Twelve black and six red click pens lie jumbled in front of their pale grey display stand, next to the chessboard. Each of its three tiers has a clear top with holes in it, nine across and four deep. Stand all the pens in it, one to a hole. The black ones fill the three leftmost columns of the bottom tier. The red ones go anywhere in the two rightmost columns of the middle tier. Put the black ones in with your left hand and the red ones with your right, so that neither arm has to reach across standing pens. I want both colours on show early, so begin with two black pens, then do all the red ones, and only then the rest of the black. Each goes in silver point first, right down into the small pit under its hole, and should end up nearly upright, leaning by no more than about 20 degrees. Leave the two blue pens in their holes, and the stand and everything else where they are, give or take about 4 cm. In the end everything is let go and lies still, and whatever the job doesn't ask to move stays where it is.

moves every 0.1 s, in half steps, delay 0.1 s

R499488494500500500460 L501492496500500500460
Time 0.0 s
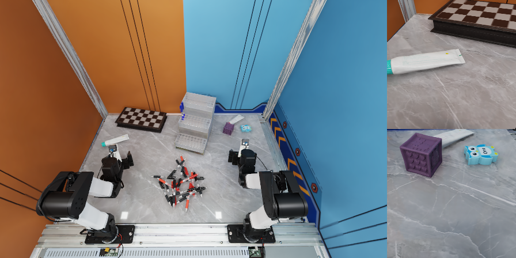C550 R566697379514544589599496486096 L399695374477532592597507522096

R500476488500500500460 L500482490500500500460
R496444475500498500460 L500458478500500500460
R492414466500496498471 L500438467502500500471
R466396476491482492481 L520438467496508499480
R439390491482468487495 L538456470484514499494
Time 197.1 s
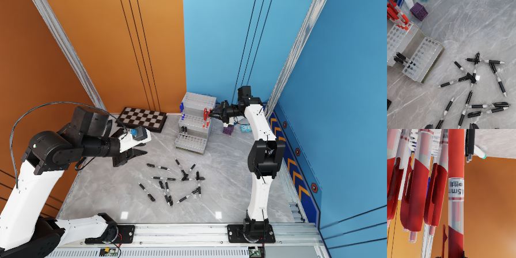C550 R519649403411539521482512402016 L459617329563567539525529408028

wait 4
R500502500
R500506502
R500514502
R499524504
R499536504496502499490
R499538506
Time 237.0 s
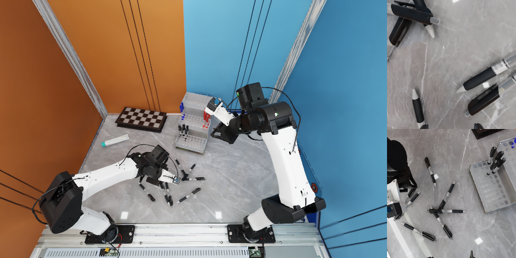C550 R519620349444574536556502583027 L461697338517597520458525413034

L392524394472552554500
L421536428479532537500
L447538452484518524500
L467524470489510514500
L477514478492506509500
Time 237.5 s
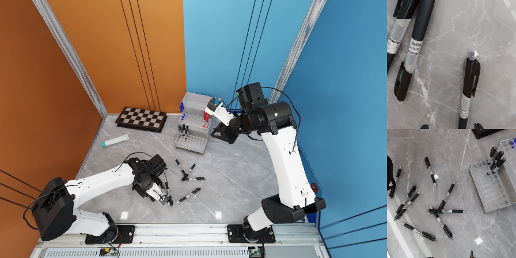C550 R519620349444574536556502583027 L448701325497600509434505425034

L483508481493504507500
L483508481493502505500
L483508481493502505500
L483508481493502505500
L485506483493500505500
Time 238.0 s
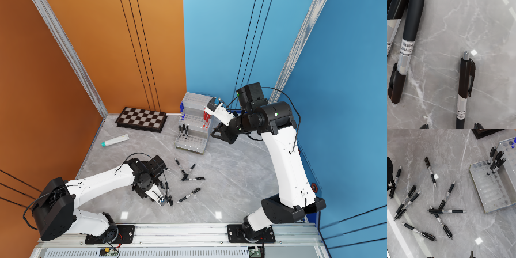C550 R519620349444574536556502583027 L447701324496600508432503426034

L490502486
L492498490
L495498493
L497498495
hold
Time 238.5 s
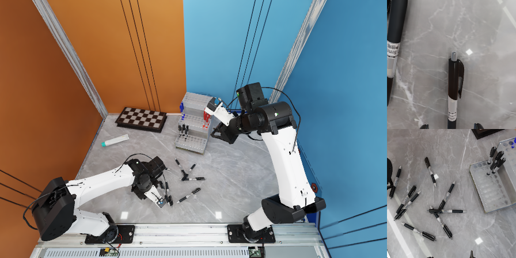C550 R519620349444574536556502583027 L446702323494600506432500427034

hold
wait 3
L500510500
L498518500
L498536502500502500500
L501550506
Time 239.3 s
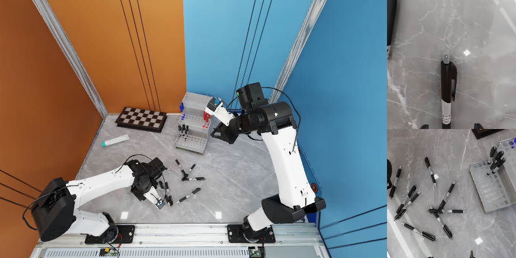C550 R519620349444574536556502583027 L445703321493600504432498427034

L507558509
L508564512
L513552517505502497500
L515542517505502495500
L515528519507502495500
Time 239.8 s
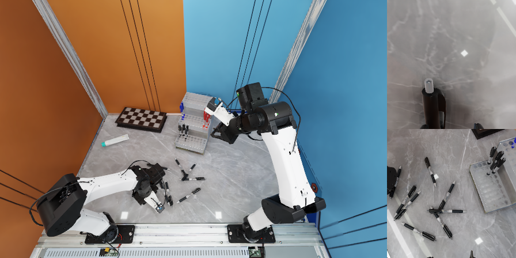C550 R519620349444574536556502583027 L444713320492600503431497427034

L510524514505502497500
L508516512
L508510510
L507508509
L505508507
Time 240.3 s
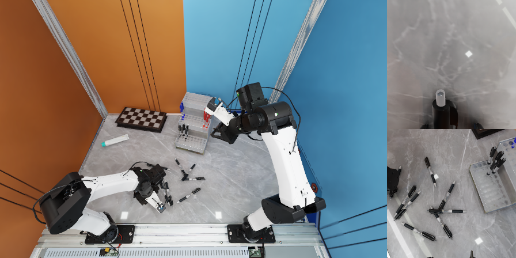C550 R519620349444574536556502583027 L445716321494600505431499427034

L503508507
L503506505
L503506505
L501506504
L501506504
L501506504
L501506504
L501506504
L501506504
L501506504
L501506504
L501506504500500500472
L501504504500500500472
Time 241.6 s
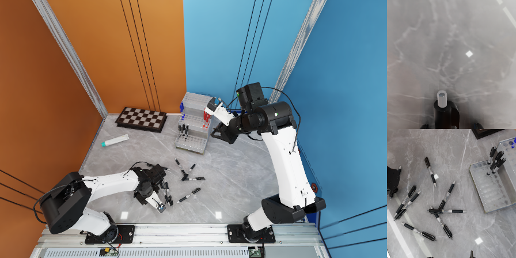C550 R519620349444574536556502583027 L445716322494600505431500428027

L498504500500500502487
L496504499498500502493
L496498497498500502493
L494492497497500504493
L500468498498492500490
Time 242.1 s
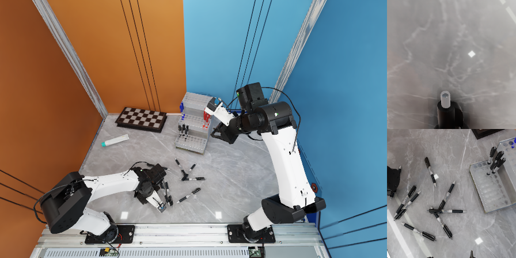C550 R519620349444574536556502583027 L446716322495600506431501428015

L506442501499484496490
L528410515502458478490
L550386529507434459490
L561372535504410444490
L565368534499396435490
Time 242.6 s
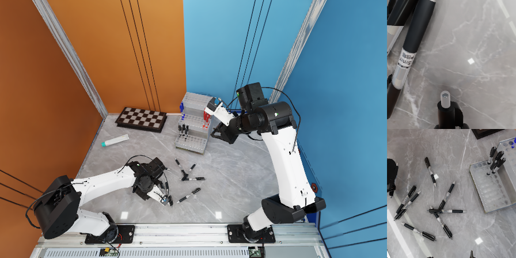C550 R519620349444574536556502583027 L450705325504600507445508417015

L576358544493396422490
L586346555493400412490
L603346587495414400490
L618348614501426391490
L622358639504440385490
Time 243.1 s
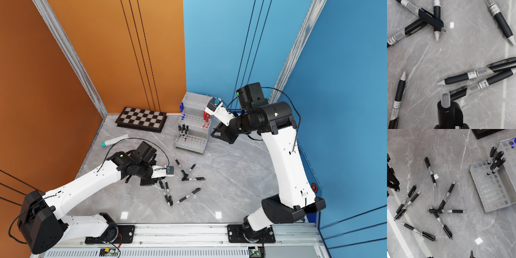C550 R519620349444574536556502583027 L462683335540590518507517402015

L619362655504452381490
L604352660505466377490
L587336655509478376490
L556326634515492379490
L532324611518506385490
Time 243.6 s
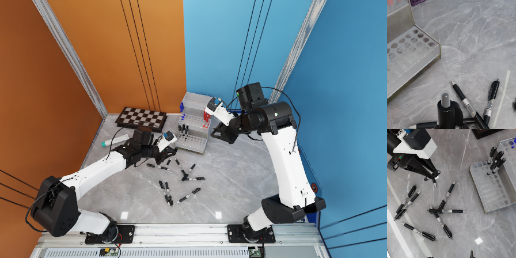C550 R519620349444574536556502583027 L478669363578553534543494410015

L498342583523516401490
L473360560529522414490
L448400566548506443490
L431434579564488468490
L450468579566474491490
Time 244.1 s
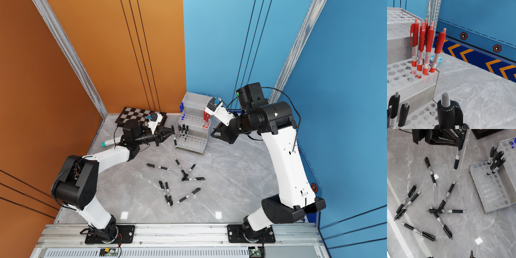C550 R519620349444574536556502583027 L474656384592507538538479410015

L473490573562468503490
L513498553548478504490
L537500545536486502490
L552496541527496499490
L555486544525498496490
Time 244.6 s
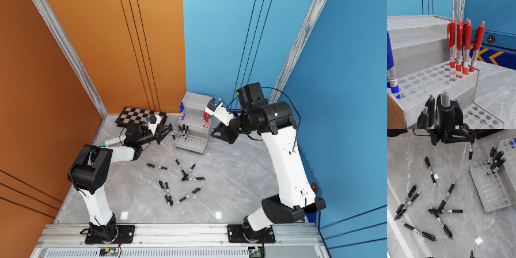C550 R519620349444574536556502583027 L472666395588502547548495412015

L538474539523498496490
L527468531521498496490
L515458521519496495490
L510454514519496493490
L507454509519496493490
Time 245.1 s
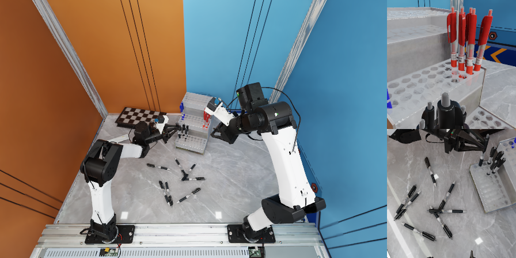C550 R519620349444574536556502583027 L479670400589502546546498411015

L505456509519496495490
L505456509517496495490
L505456509517498495490
L505460507515498495490
L501470504511498496490
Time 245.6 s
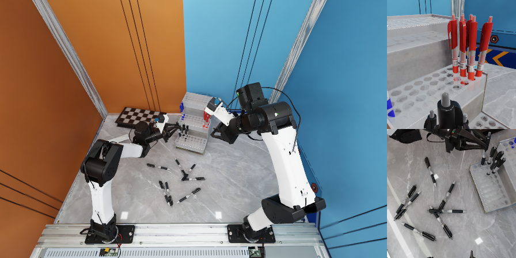C550 R519620349444574536556502583027 L479667401588499547547501412015

L500486502507498497490
L500494500
hold
hold
hold
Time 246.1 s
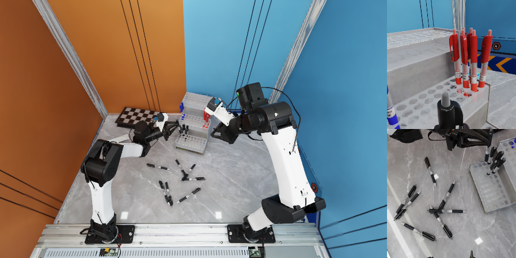C550 R519620349444574536556502583027 L480664401588495548548504412015

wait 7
L502510502
L504514503
L507530507499500504490
L510542510501500504490
L508544512
L508538512506500503490
L505520509508500501490
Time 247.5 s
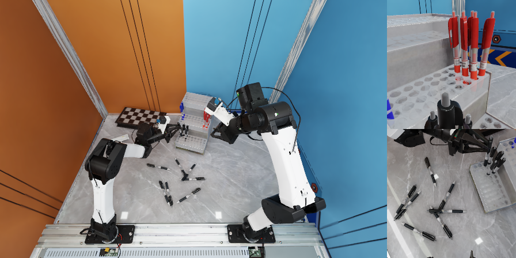C550 R519620349444574536556502583027 L481672402588499547547502412015

L503506507510500500490
L501496504510500500490
L501494504510500500490
L501494504508500499490
L501496504506500499490
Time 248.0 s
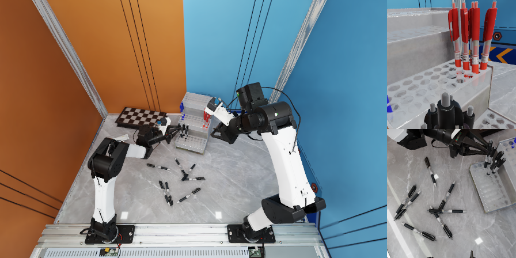C550 R519620349444574536556502583027 L481674402588498547547504412015

L501498504
L501500504
hold
hold
hold
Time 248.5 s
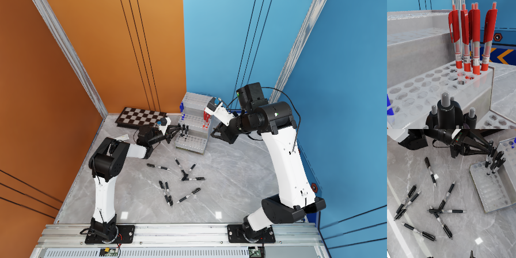C550 R519620349444574536556502583027 L481674403588497547547506412015

hold
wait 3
L500504500
L500506500
L500514502
L502520502
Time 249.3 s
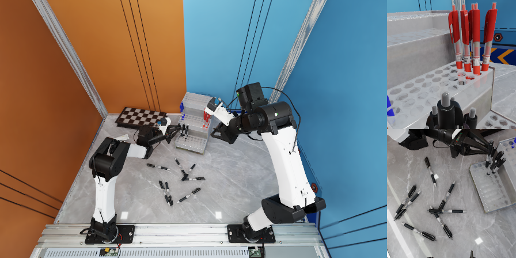C550 R519620349444574536556502583027 L481674403588496547547506412015

L503526507498500502490
L505526507495500505490
L508522510490500508490
L510524512486498512490
L512530514482498513490
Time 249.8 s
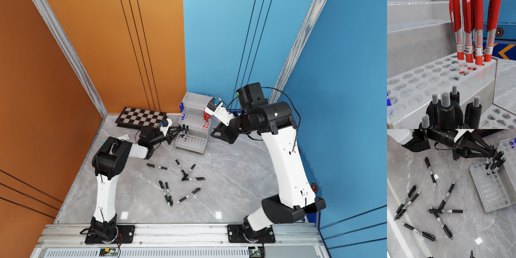C550 R519620349444574536556502583027 L482678404588499547547506412015

L510536514479498515490
L506536511482498513490
L503536507486498512490
L501532504490498508490
L500530502491498505490
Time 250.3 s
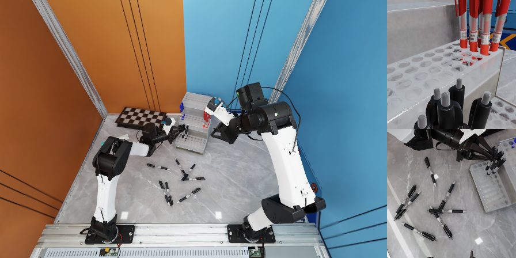C550 R519620349444574536556502583027 L484682406588508547547502412015

L498524500493500503490
L498516500493500503490
L498510500
L498508500
L498506500
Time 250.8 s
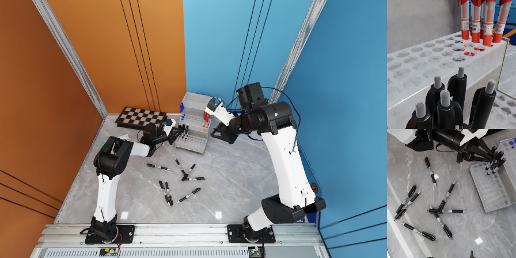C550 R519620349444574536556502583027 L484684406588509547547502412015

L498506500
L500502498
L500504498
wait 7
L498502498498500500514
L498502498498500500506
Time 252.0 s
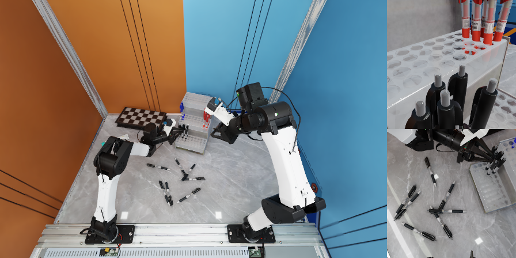C550 R519620349444574536556502583027 L484685406588510547547501412015

hold
L500494500
L500490500
L500490500
L500490500
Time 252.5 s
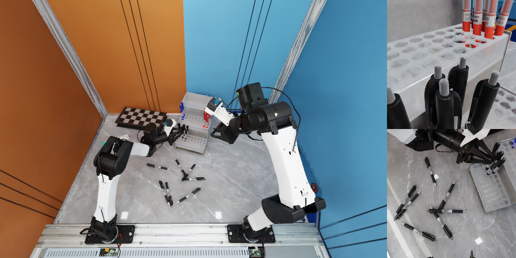C550 R519620349444574536556502583027 L484686406587513547547499412021

L494488497
L489488494
L472482485
L459472477
L461462469491498503510
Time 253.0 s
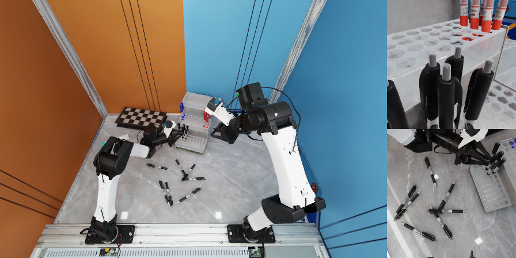C550 R519620349444574536556502583027 L483688404587514547548498412021

L469452466483494505510
L504470452459490513506
L529502438437486522500
L543542416419480533500
L547568394409478543500
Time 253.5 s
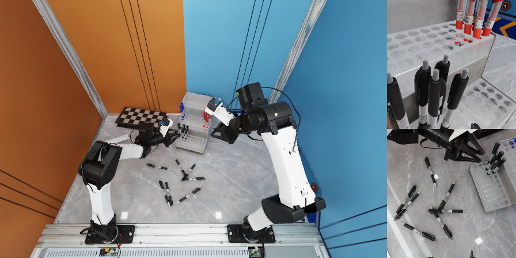C550 R519620349444574536556502583027 L481681396584526548553487416030

L539574379411472556500
L533566370418470563500
L515550354432468574500
L497540343441468581500
L462524343457470586500
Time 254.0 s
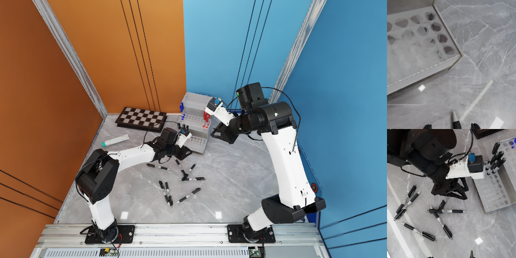C550 R519620349444574536556502583027 L496692371563571533567472432030

L438510351471472588500
L424514387481478574500
L422520422490480559500
L436524460495484538500
L450522485498486524500
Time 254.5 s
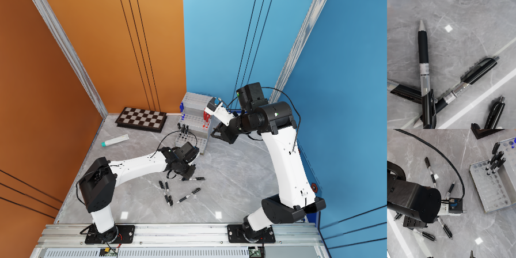C550 R519620349444574536556502583027 L494696346526594523579493439030

L465514494500490514500
L475508494498494510500
L479502494499496508500
L483500495499496508500
L483500495499496506500
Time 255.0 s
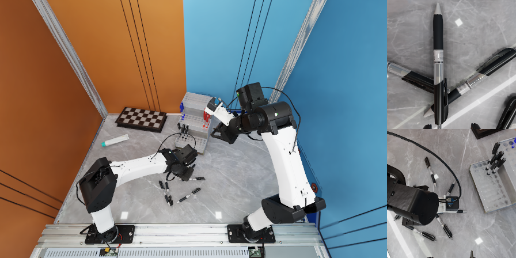C550 R519620349444574536556502583027 L490698345520595525582498442030

L483500493499496506500
L485500493497498506500
L489498494
L494496497
L498494500
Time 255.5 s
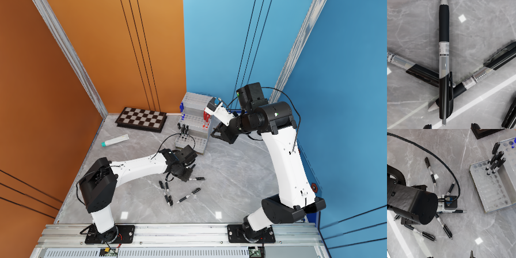C550 R519620349444574536556502583027 L488699344517596524582499443030

L502492502
L504492503
L504494503
L504496503
L504496503
L504496503
L504496503
L504496503
L504496503
L503504505
L501512504
L499530506502498500500
L499548508
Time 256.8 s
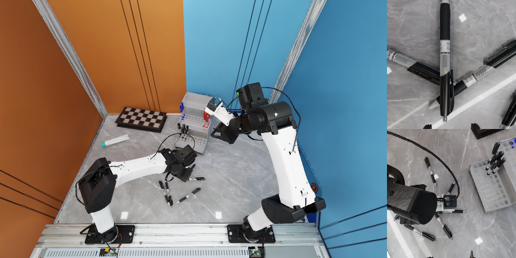C550 R519620349444574536556502583027 L488698344517596524582499443030

L495568505
L493580503
L493580505
L493578505
L493564503
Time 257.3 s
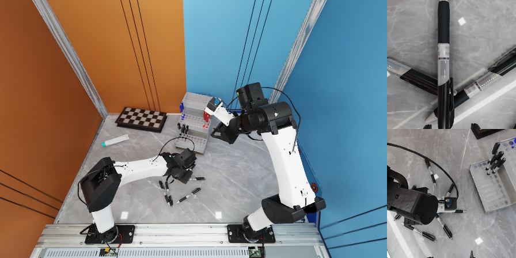C550 R519620349444574536556502583027 L489705345518595525582499443030

L493554503
L491544503
L490542500497498506500
L486542498497498508500
L484542497495498507500
